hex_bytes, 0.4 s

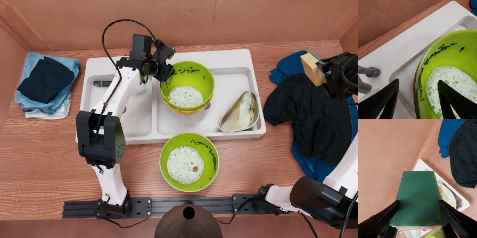R 379 515 347, -18 67 72, 48 70 -52, 55. L -70 707 505, 46 74 49, 77 -5 -64, 52. Camera 887, -3 93 38, 100 4 0

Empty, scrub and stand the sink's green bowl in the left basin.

800800800800800800D7E7F480480E80B8058007B2
